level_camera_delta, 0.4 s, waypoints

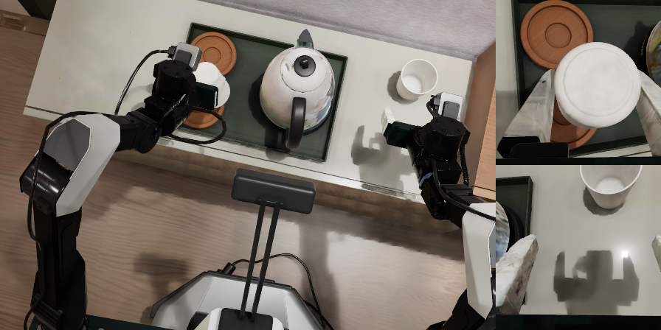R 322 1170 279, 2 69 73, 97 18 -19, 100. L -83 1191 366, 35 70 62, 93 -20 -31, 62. Camera 1596, 0 99 16, 100 0 0

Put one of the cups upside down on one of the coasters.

R525511543504491483501 L501508558514509513459
